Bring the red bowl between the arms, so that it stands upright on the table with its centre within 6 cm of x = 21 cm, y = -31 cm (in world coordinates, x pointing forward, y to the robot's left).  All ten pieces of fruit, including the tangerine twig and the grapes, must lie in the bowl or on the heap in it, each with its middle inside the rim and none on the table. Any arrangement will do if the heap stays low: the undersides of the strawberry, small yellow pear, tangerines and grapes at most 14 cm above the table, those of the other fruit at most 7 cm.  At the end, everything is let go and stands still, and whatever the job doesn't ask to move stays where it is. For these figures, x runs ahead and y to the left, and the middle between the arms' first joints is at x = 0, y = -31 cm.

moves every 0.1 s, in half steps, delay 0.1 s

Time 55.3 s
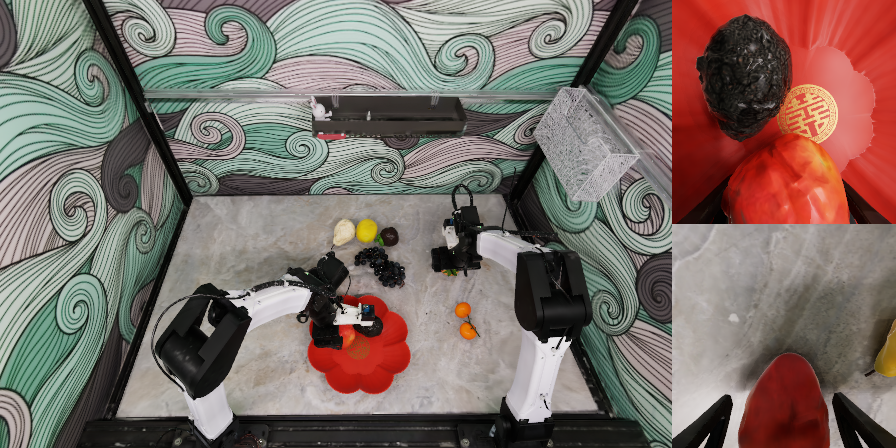C550 R578716390498594533600500506083 L498712337535594497496498400074

L500500511505502502490
L500500511506502501490
L500500511506502501490
L500500511505502502490
L498500510
L499500508
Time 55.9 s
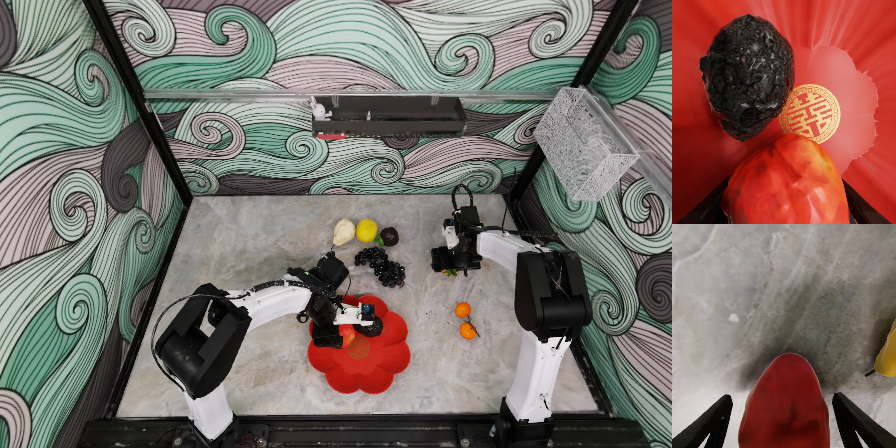C550 R578716390498594533600500506083 L498712337535594497496499400074

L499500508
L499500508
L499500508
L499500508
L499500508
L501500507
L502498505
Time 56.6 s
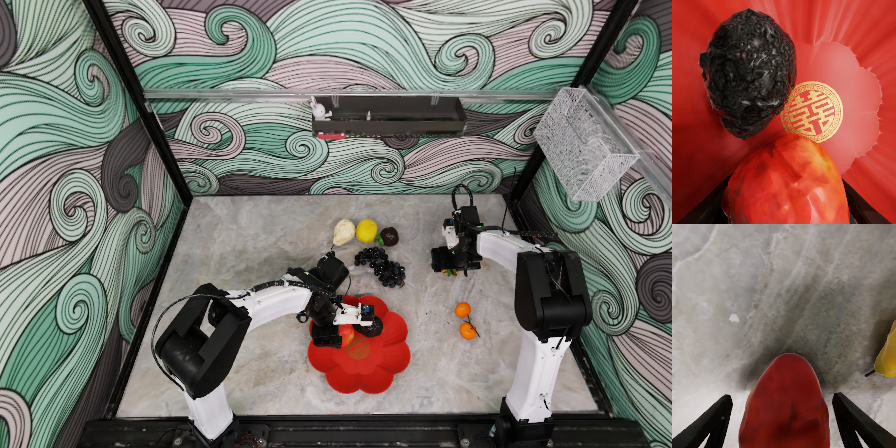C550 R578716390498594533600500506083 L497712338533594498495500400074

L502498505
L504496506
L504496506
R499502497500500500460 L504496506501500498514
R498502499500500500460 L504496506501500498513
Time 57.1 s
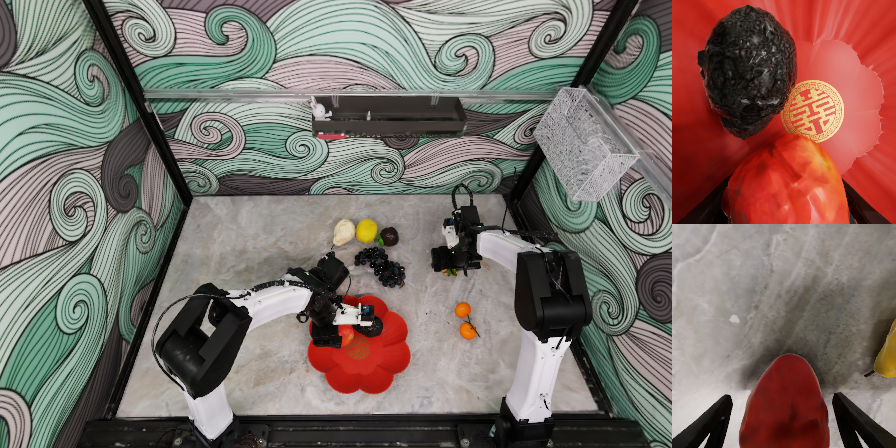C550 R578716390498594534600500506073 L497712338533594498495500400075

R501502498500500500460 L504496506501500498512
R501502498500500500460 L505496504
R501502498500500500460 L505496504
R501502498500500500460 L505496504
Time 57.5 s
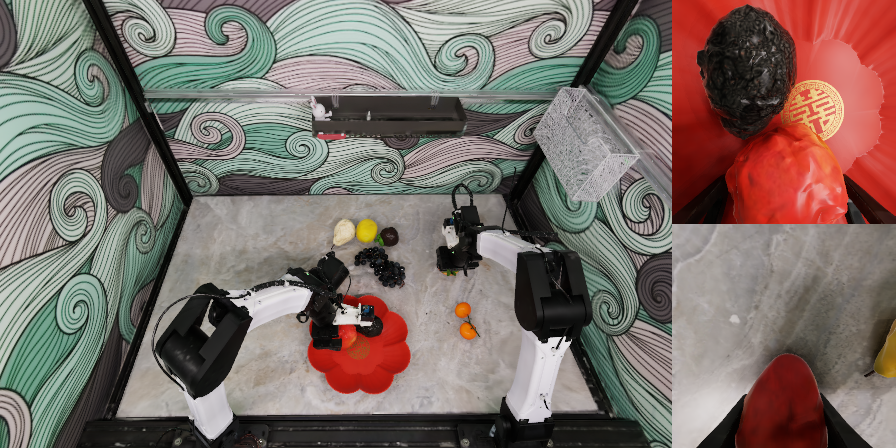C550 R578716390498594534600500506052 L497712338533594498495500400086

R498502499 L505484504
R498502499 L505472504
R499490497 L502442505
R499478497 L501418503
R499474497 L497416501
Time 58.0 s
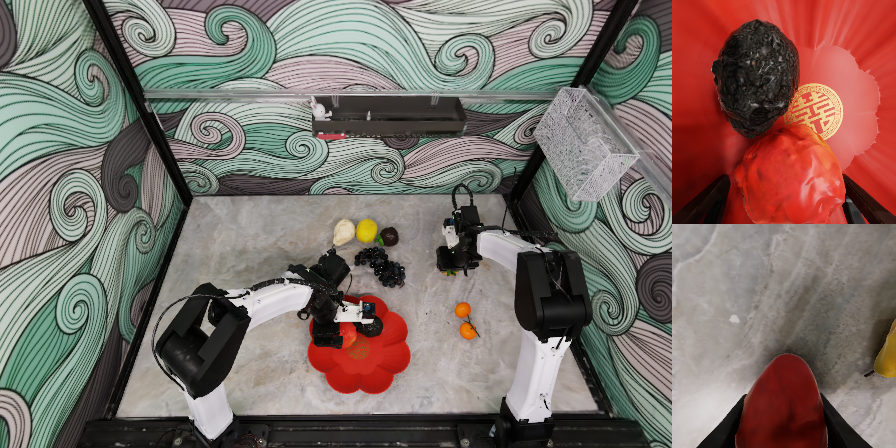C550 R578716390498594533600500506052 L498709339533594498495500400086

R491438490501492498490 L495396511502498496500
R484404482503486499490 L490384522501496498500
R468392464504478500490 L489394539502492496500
R456390450506474501490 L486414551502486495500
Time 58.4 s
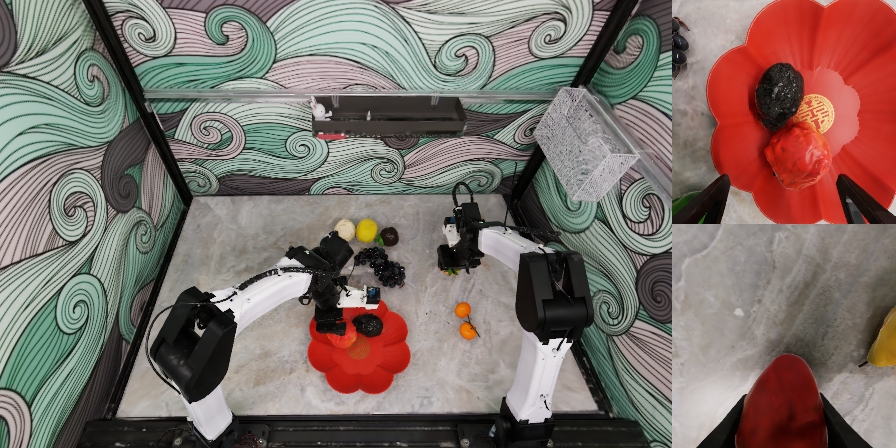C550 R578711388497595531600500508052 L500694343535594501495503400086

R447406437504472500490 L480442550500482496500
R453442442500476500490 L484468532495486498500
R454466432496476498490 L490482544495486496500
R452476424495476498490 L493490556496484494500
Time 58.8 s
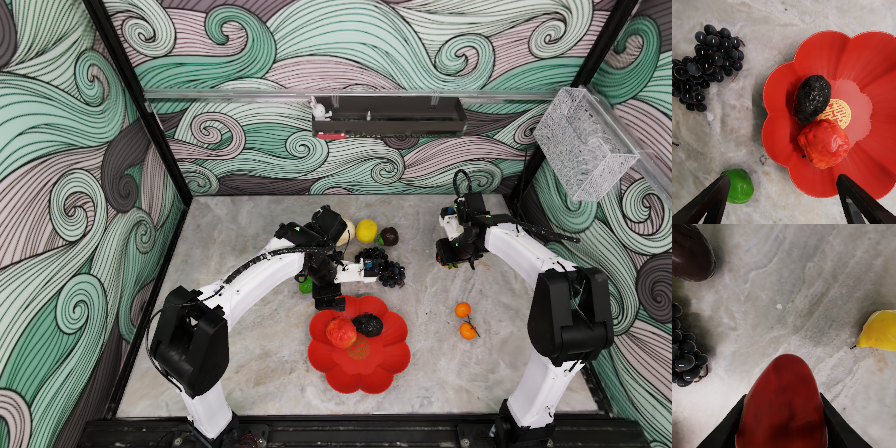C550 R572697383493593535598500519052 L499684352537592507501507400086

R446472415495474498490 L497488573500482491500
R453468433500478500490 L496488559500484491500
R453468433502478501490 L499490561500484489500
R453474429500478500490 L503492567501482487500
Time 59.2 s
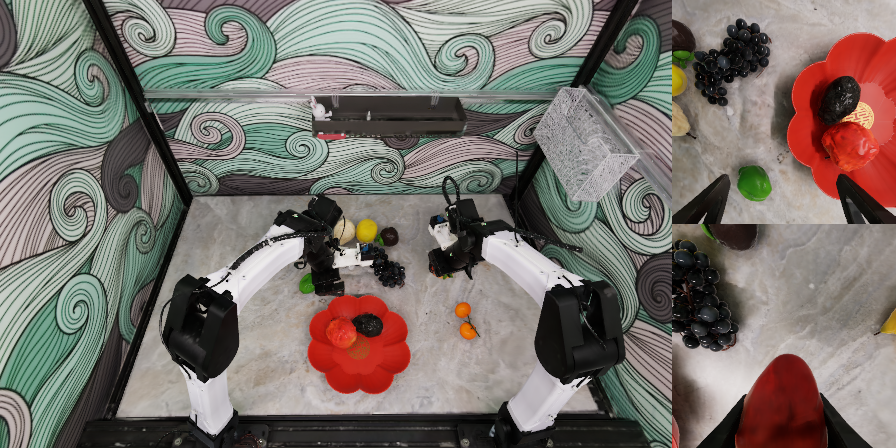C550 R564694374490594532596500529052 L498684361538592510508507401086

R445478417499474497490 L505494583504480486500
R454478432501478498490 L503494569503482488500
R455480432501478498490 L502496571506482487500
R456482431500478500490 L504496576506482487500
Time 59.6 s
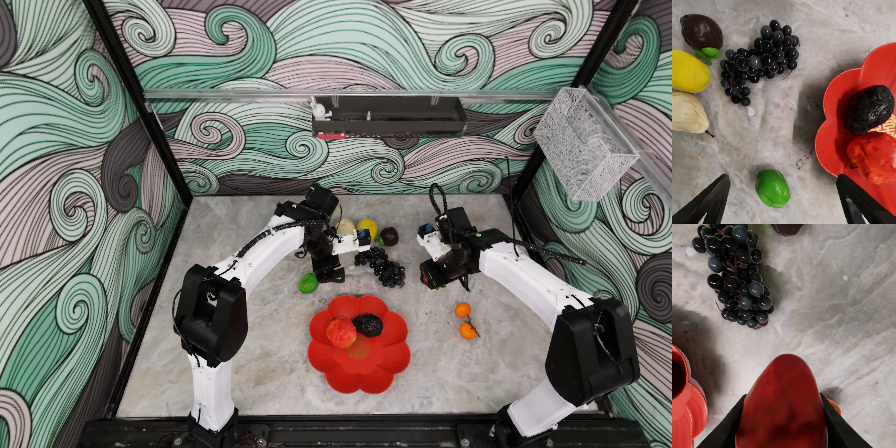C550 R556691364486594531592500540052 L498685371540591514515508402086

R452484420500476500490 L505498589506480485500
R460484432500480500490 L505498574506482487500
R461486430500480500490 L503500573506482487500
R457488429500482500490 L504500576506482485500
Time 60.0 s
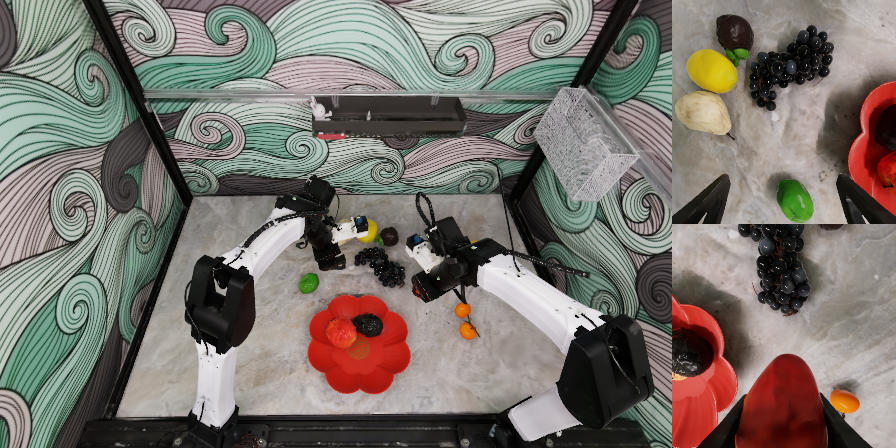C550 R548689355483594530587500550052 L498687382541589519523510403086

R451492417498478499490 L506502592507480484500
R462492431499484497490 L500502574506482485500
R465494435501486498490 L501508572506482487500
R464500432501486498490 L502508575506482485500
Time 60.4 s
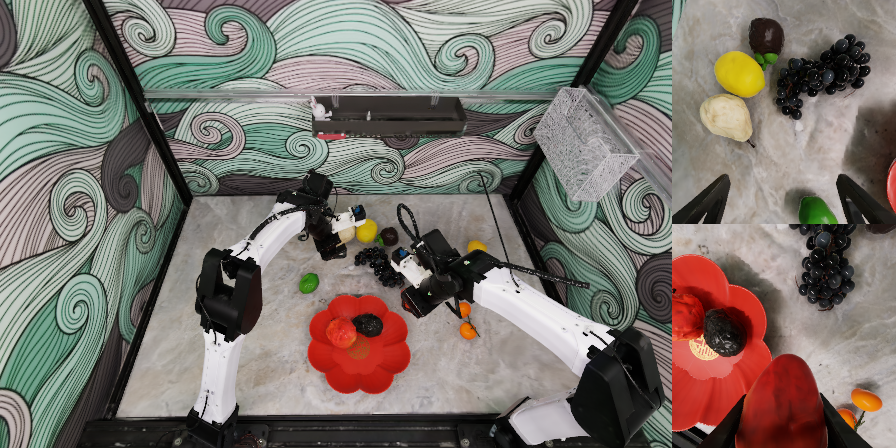C550 R540688345479594527580501560052 L498690392543587524530511405086

R459504423501484498490 L505510589509480484500
R467500435500488500490 L500508574506482485500
R475502448500490500490 L497510566506482487500
R481506454503492499490 L500506559506484487500
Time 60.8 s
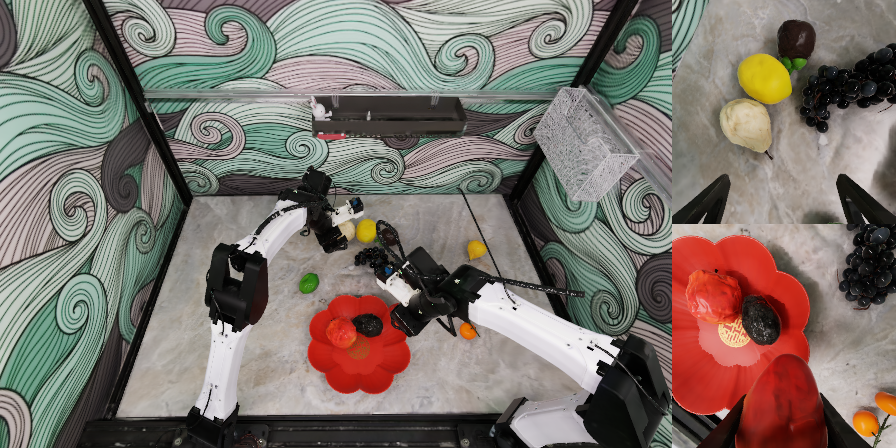C550 R532688335476594524573501568052 L498693402544585529537512408086

R481510454503492499490 L503504558507486488500
R481508459503492499490 L500506555507486488500
R484502471504496502490 L497504547507488490500
R487498479505498502490 L494500543506488492500
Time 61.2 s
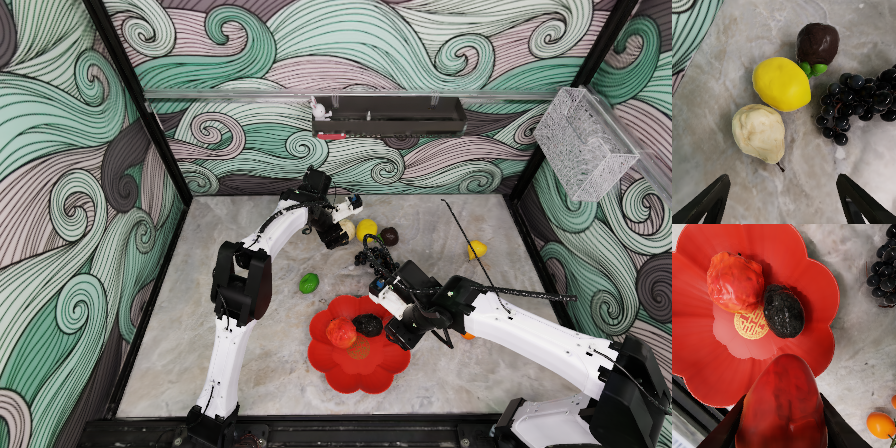C550 R528690329476595521569501573052 L499696408545584532542512410086

R494498484505500502490 L495494537506490492500
R495498487505498502490 L496494533506492492500
R497498488505498502490 L494496533506492492500
R494500484506498501490 L496500535505492493500
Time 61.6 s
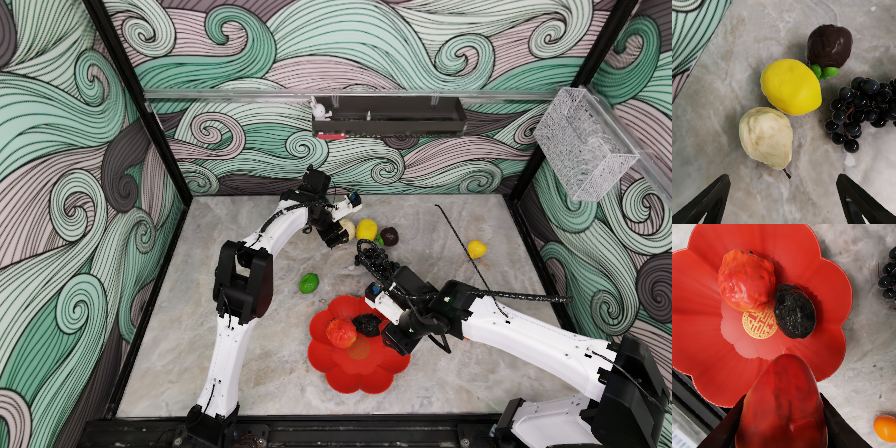C550 R527691327475595520568502574052 L499697410545583534544513411086

R493500482506498501490 L496500535505490493500
R494500484505498502490 L494500533505490493500
R500498491 L493496525503492493500
R502496496505502502490 L493494525505492493500
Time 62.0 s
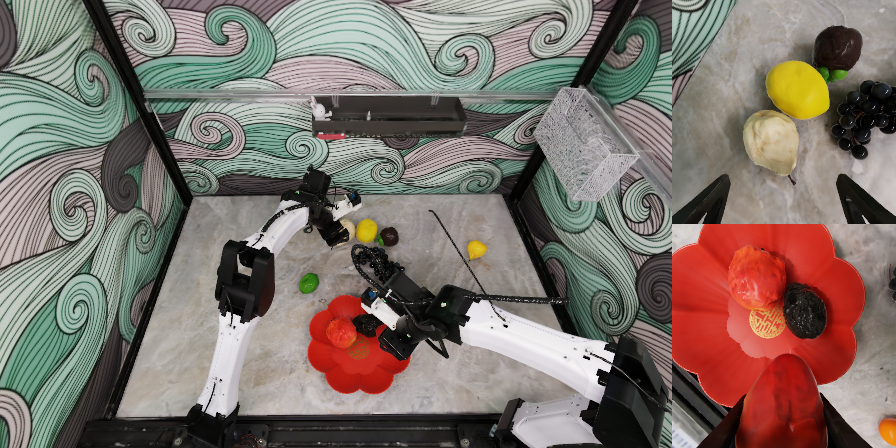C550 R525692325475595520566501575052 L500698412545582535545513412086

R503494497505502502490 L492494523504494495500
R503494497505502502490 L493494521504494495500
R503494497 L493494521502494495500
R504494495 L493494521502494495500
R504494495 L492494518502494495500
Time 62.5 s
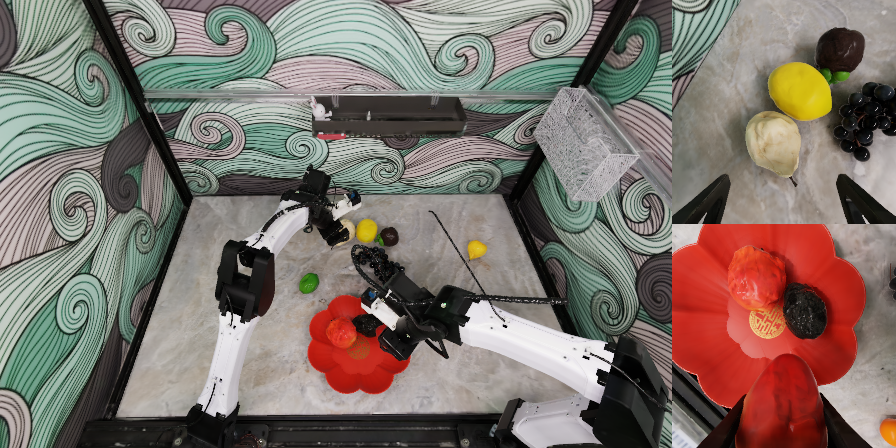C550 R525692325475595520566501575052 L500698413546582536546513412086

R504494495 L491496516502494495500
R504494495 L491496516502494495500
R504496495 L491496516502494496500
R503496497 L491496516502494496500
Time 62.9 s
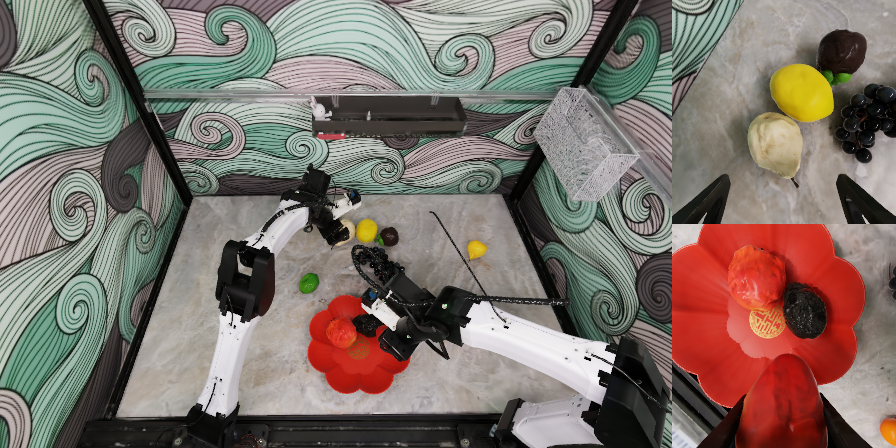C550 R525692324475595521566501575052 L500698414546581536546513412086

L492496514502494496500
L492496514502494496500
L492496514502494496500
L492496514502494496500
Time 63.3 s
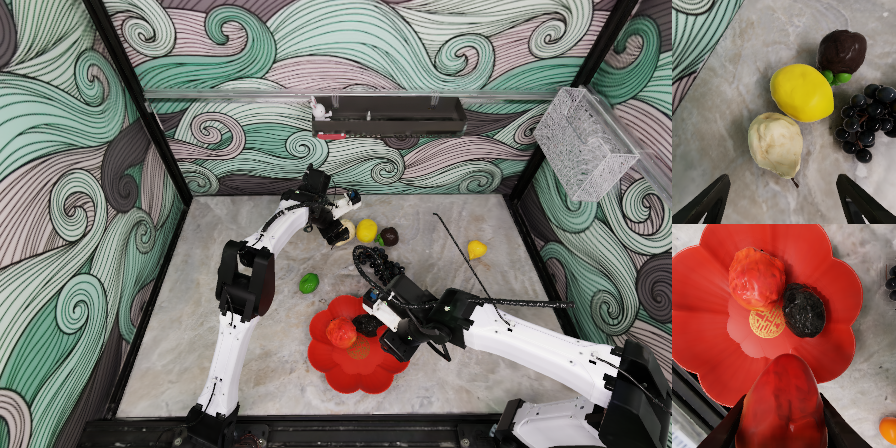C550 R525691324474594522566501575052 L500698414546581536546513412086

L492496514502494496500
L492496514502496496500
L494496513
L499498508
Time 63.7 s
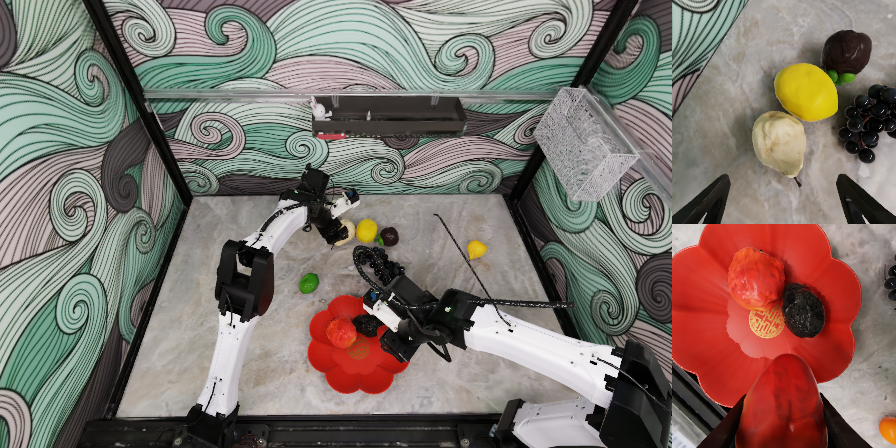C550 R525691324474594522566500575052 L498698414546581537548513413086

L504498506
L505498502
L505498502
L505498502
L505498502
L505498502
R497512503 L508506506501500498507
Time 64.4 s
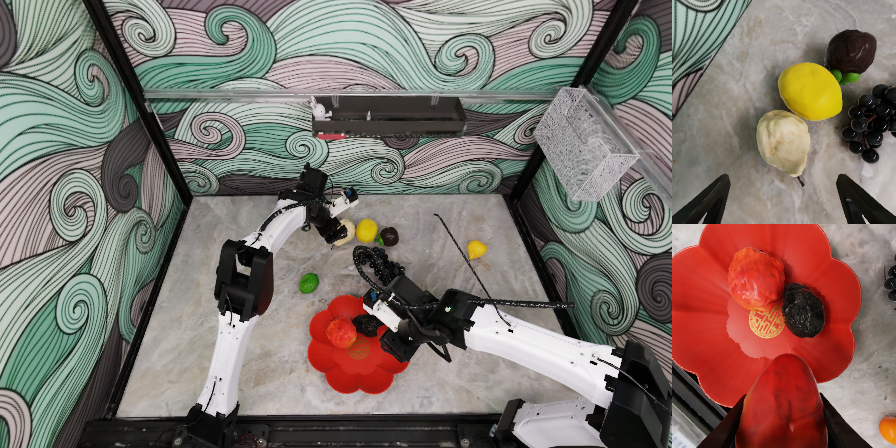C550 R525691324474594522566500575052 L498698415546581537548513413086

R496524505 L512514507501500498507
R492550509 L519532512
R486570516 L526546516
R484572517 L526544516
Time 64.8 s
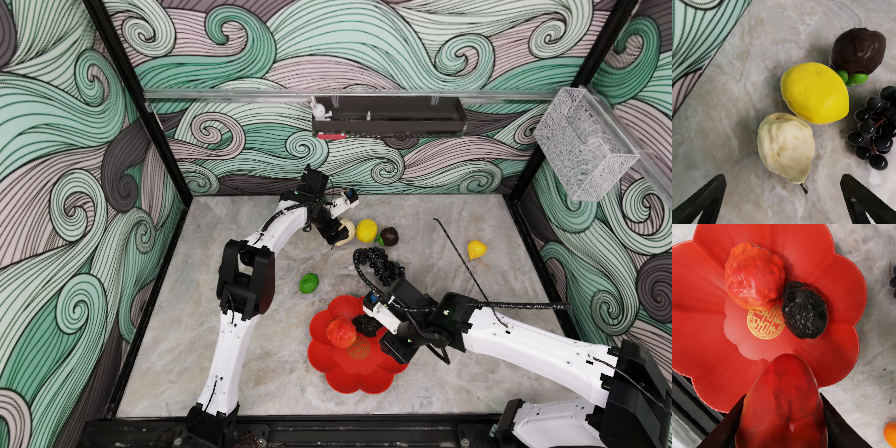C550 R525695324474594523566500575052 L499701417546581538549513414093

R480566520 L524540515
R478552521 L526528511
R480544522 L527518512
R484540517 L525514509
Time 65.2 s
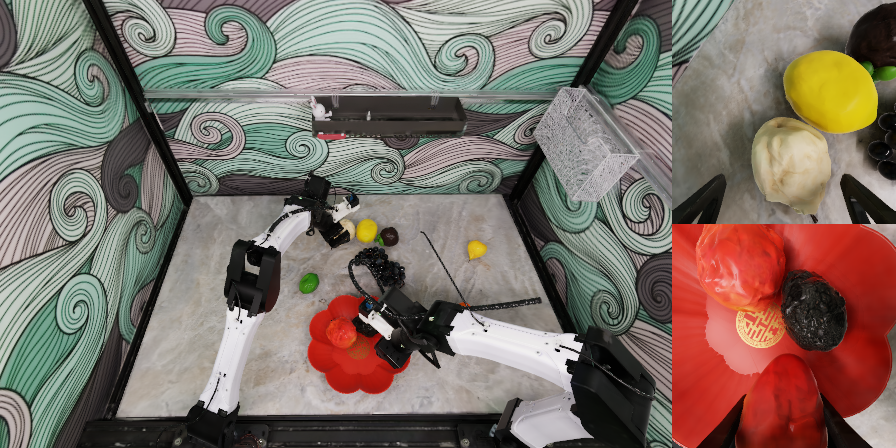C550 R524705326475594522567500575052 L500709420546581537550512414093

R487534514 L522514505
R490530513 L519514502
R493522510 L515510500
R494522508 L515508500
